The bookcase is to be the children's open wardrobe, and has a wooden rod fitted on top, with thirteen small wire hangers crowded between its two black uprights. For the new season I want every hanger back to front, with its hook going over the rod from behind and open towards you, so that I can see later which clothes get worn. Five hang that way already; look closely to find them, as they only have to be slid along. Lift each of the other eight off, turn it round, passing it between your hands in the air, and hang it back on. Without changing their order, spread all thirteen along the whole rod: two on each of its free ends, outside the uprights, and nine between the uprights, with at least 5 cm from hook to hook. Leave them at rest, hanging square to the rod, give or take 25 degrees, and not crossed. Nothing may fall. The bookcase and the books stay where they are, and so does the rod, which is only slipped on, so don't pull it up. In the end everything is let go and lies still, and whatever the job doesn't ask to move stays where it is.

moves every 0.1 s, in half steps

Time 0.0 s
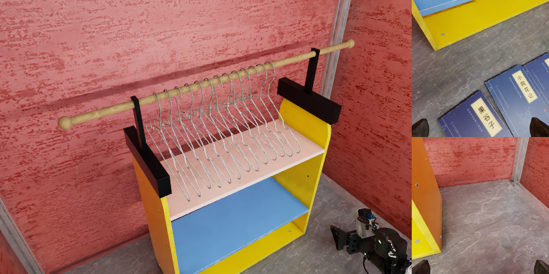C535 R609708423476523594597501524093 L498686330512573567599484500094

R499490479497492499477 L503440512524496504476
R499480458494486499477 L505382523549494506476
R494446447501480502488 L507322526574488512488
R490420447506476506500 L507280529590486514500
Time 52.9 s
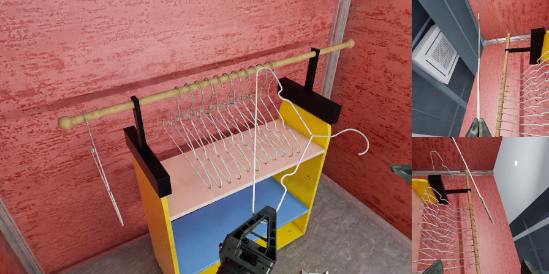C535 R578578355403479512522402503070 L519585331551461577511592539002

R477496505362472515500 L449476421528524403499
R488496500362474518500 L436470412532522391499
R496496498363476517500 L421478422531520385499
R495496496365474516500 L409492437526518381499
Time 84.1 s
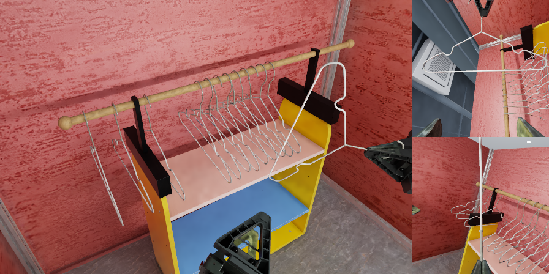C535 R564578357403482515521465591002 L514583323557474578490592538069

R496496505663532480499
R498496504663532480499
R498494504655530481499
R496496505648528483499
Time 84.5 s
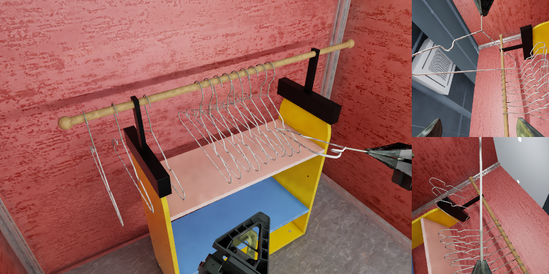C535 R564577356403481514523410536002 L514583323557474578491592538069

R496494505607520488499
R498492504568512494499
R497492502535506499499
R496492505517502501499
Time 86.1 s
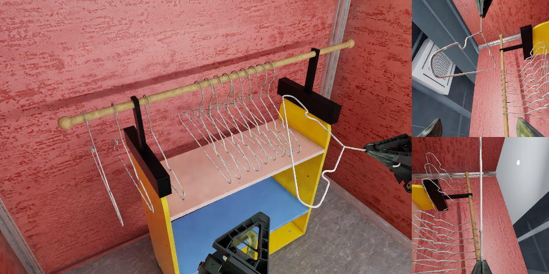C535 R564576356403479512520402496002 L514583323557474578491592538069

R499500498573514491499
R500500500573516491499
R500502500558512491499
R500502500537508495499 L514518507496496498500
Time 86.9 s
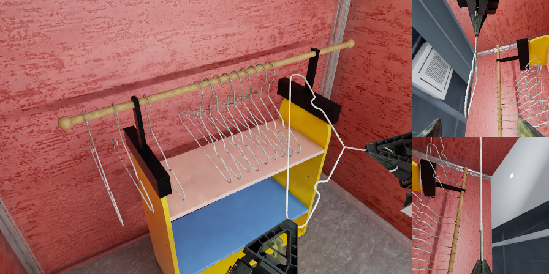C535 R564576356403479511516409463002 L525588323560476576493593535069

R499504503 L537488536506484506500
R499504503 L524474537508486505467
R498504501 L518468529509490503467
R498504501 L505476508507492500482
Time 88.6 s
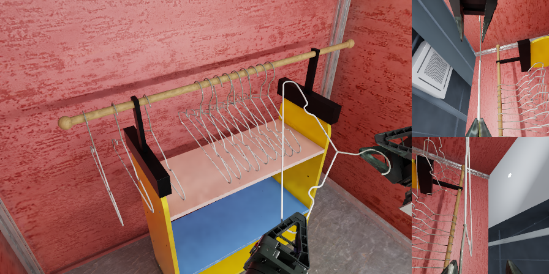C535 R564575356403477511517410460043 L531586329558475578492593536002

R496514500 L500494496
R496514500 L502494496
R533524488496494493526 L501496497
R569534474493488493526 L502496499
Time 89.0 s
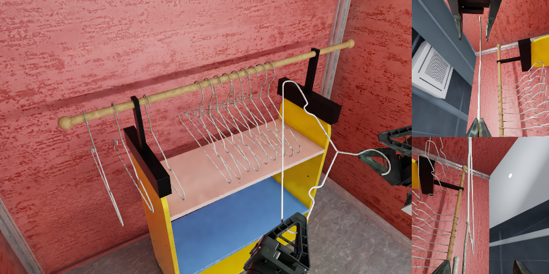C535 R567576357403478512515409461063 L531586329558475578491593536002

R587536472483486496514 L484480501503506498499
R583526470475480502500 L468466502506510494499
R541518490448472508500 L456460495510512475499
R506514513421464510500 L466458481512518456499
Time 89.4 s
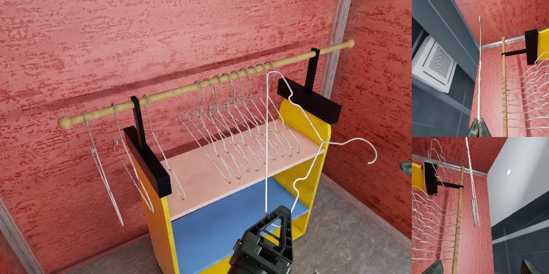C535 R583578353404475510521406474070 L524583330555469578497592539002

R484518534392454513500 L474478474510526427499
R484522546372450516500 L475482461511530403499
R490520547365450520500 L468484454514528389499
R497516543367450522500 L457484456516524380499
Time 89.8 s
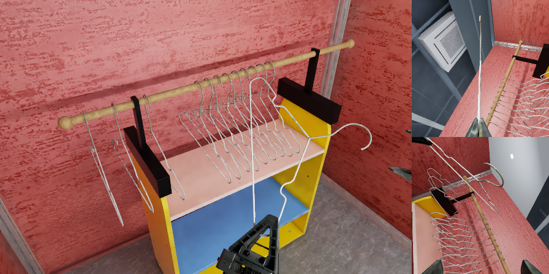C535 R582582362404473508528411535070 L521587328545447572540584537002

R503510538368452523500 L448492467513520380499
R508508538369454525500 L438504481509516380499
R508510538369456525500 L434510486507514381499
R507514543366456525500 L434516486505514382499
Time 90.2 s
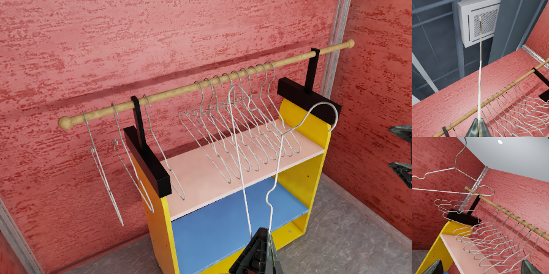C535 R583585370406467509524454585070 L517589326517428568582549531002

R508510542369456525500 L440520484504512388499
R510508541369456525500 L446524483503512394499
R507512543372458523500 L465520489501512423499
R504518550375460521500 L483518496499510451499
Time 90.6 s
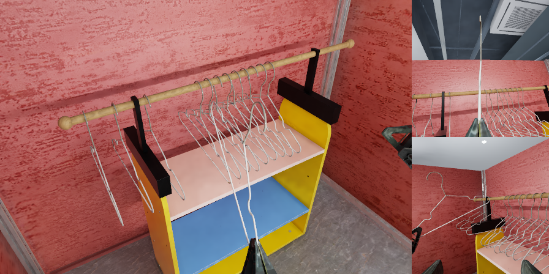C535 R585585373408462511507513599070 L513592323488427567597506523002

R498524549404472514500 L491512501500506474499
R495524544434484509500 L498510504499504487499
R493522538462494503500 L502510506500504496499
R495520532477498501500 L507510507
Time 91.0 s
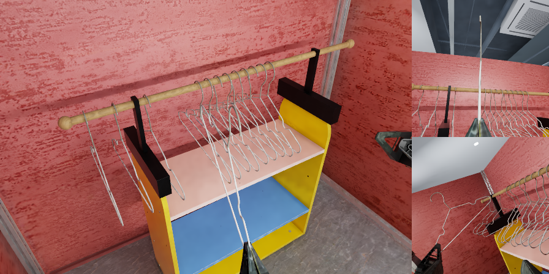C535 R585587377408462513496542591070 L510592322481427566597496523002

R495518532484502501500 L511510510497504502499
R495516525488504500500 L511510510497504502499
R495516525490504499500 L510508508498504504499
R495518525492504498500 L509506506
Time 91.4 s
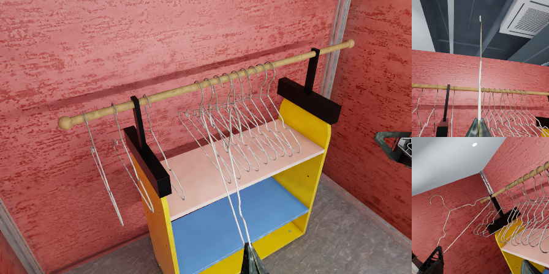C535 R585587377408463514495544590070 L511592323481428567597496523002

R494516523493504500500 L507502503
R496512519493504500500 L506500501
R497508514 L506500501
R498502504 L506500501
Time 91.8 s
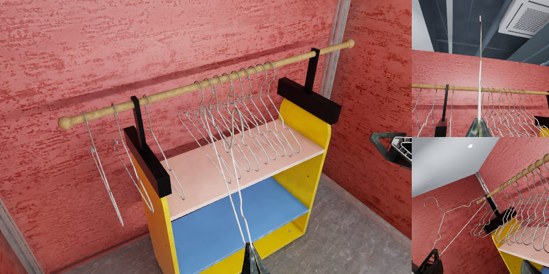C535 R585589380409463517497547588070 L511593323482428567598496522002

L504500502
hold
hold
hold
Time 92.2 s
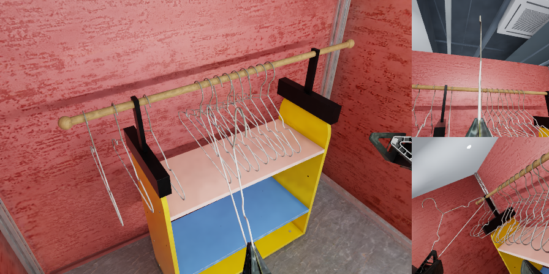C535 R585589381409463517497548588070 L512593323483428567598497521002

hold
R501498497
R501498497
R501498497
R501498497
R501498497 L475520535488480493499
L452540569475460487499
L446550601466454481499
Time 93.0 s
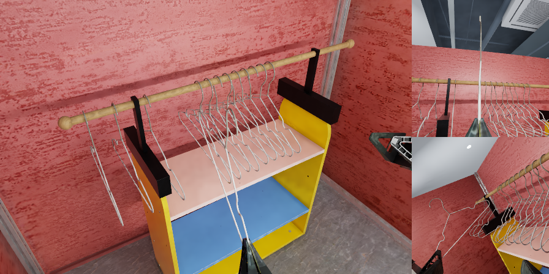C535 R585589381409463518497548588070 L510597329477433571596497528002

L448548612463454476499
R501498497 L453536609468464476499
R501498497 L456532605470472476499
R501498497 L451516591480482477499
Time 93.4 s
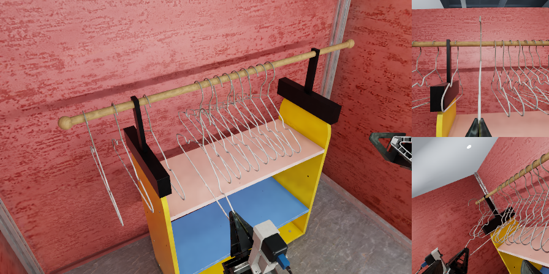C535 R585589381409463518497548588070 L506607352461453579590500544002

R501498497 L453514590489490479499
R500498496 L451512579499496484499
R500498496 L453508568507502488499
L453508568506504491499
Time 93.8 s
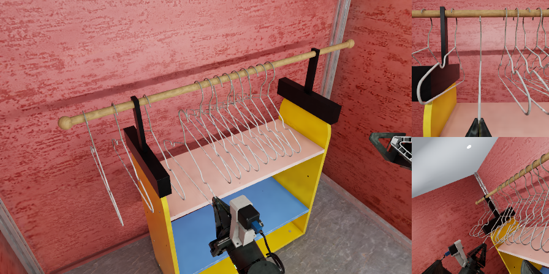C535 R585589381409463518497548588070 L498614367455462581588498548002

L456502571503506493499
L455482574496504491499
L453468575488502489499
L468442554484500489499
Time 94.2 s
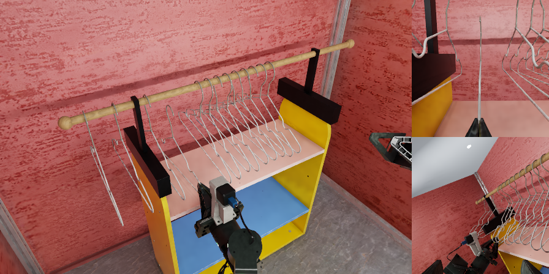C535 R585589381409463517497548588070 L491615380453469583587498548002

L481430534479500490499
L493404504488500493499
L497386485499498498499
L501402476515496505499
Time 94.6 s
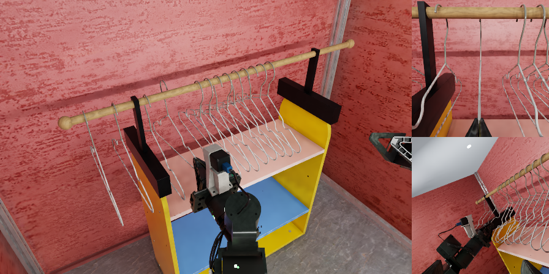C535 R585589381409463517497548588070 L490598381453472584588497548002

L506420472527496509499
L507480481520498509499
L507512486513498506499
L507514488508498505499
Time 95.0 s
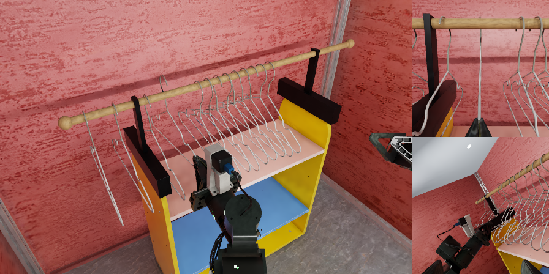C535 R585589381409463517497548588070 L490600382453470583587498549002

L506484480512498504499
L503450467520498501499
L502448466520498501499
L501452468517498501499
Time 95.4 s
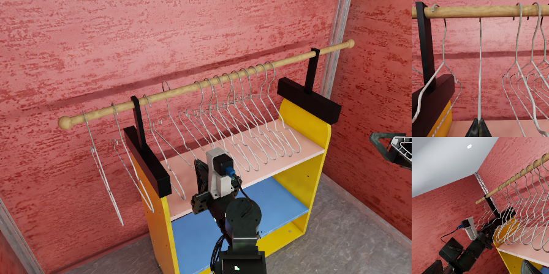C535 R585589381409463517497548588070 L490602382454470583587499548002

L501454468517498501499
L504462455523496502499
L506476446524494501499
L506504453518494503499
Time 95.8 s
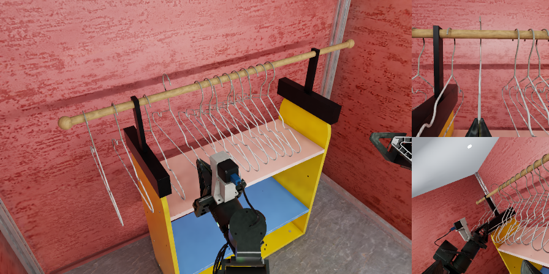C535 R585589380409463517497548588070 L492597376454461580588495548002

L502522470513496501499
L499532487507496500499
L500534496
L500528504498498501499
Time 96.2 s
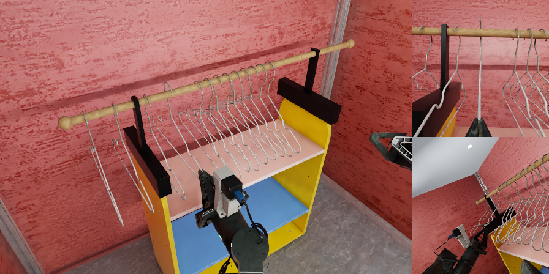C535 R585589380409463517497548588070 L493602373454457578587494548002

L502522511494500502499
L499514510494500502499
L498512508
L498512508
L498512508
L498512508
L498512508
L499512510
L501512509
L501512509
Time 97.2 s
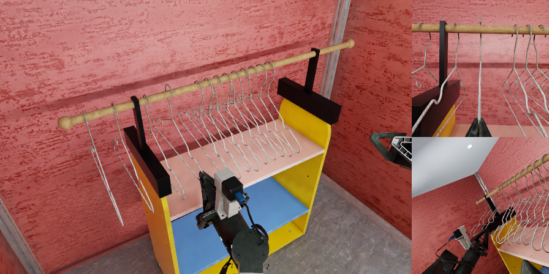C535 R585589380409463517497548588070 L493603373454458578587495548002

L502510506
L502508506
L500506504
L500504504
